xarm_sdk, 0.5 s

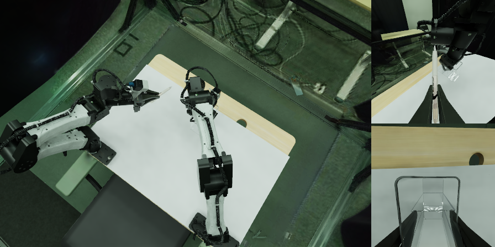R 368 -16 78, 21 -10 -97, -4 -99 9, 60. L 296 166 193, 69 -69 -23, -71 -70 -2, 9. Camera 63 -130 996, 24 17 -96, 57 -82 0
right.set_servo_cartesian([367.8, -15.6, 77.8, 174.4, -12.5, -1.2])
right.set_gripper_position(542)
left.set_servo_cartesian([295.7, 166.1, 193.1, -174.8, -76.7, -50.3])
left.set_gripper_position(84)

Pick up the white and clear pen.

right.set_servo_cartesian([305.2, -9.9, 106.9, 179.4, -16.9, 16.1])
right.set_gripper_position(441)
left.set_servo_cartesian([313.7, 181.5, 229.6, 18.0, -87.7, 119.3])
left.set_gripper_position(26)
